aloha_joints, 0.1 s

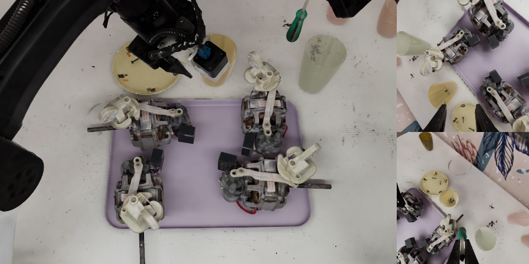R joints 13 99 115 -66 -18 -26, 418 -162 331, 53 42 -74, 69 -72 7, 5. L joints -31 125 135 -84 26 102, 365 5 225, -2 -49 -87, -70 63 -34, 32. Camera -2 1 728, 44 -1 -90, -1 -100 0
[-0.538, 2.184, 2.357, -1.464, 0.453, 1.786, 0.35, 0.227, 1.737, 2.014, -1.144, -0.308, -0.462, 0.05]

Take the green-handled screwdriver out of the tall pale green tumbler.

[-0.478, 2.291, 2.475, -1.550, 0.735, 1.748, 0.35, 0.361, 1.588, 1.817, -0.913, -0.153, -0.218, 0.00]
